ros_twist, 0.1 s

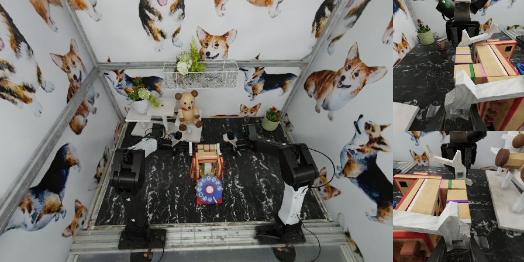R 385 -62 141, 2 97 -26, 100 0 7, 26. L 392 99 155, 5 -96 -26, -99 -2 -10, 26. Camera -130 71 884, 65 -2 -76, -3 -100 0

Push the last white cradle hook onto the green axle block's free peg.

right_twist: {linear: {x: 0.000, y: 0.000, z: 0.000}, angular: {x: 0.00, y: 0.00, z: 0.00}}
right_gripper: {position: 0.000}
left_twist: {linear: {x: -0.024, y: -0.005, z: -0.024}, angular: {x: 0.02, y: 0.02, z: -0.02}}
left_gripper: {position: 0.000}
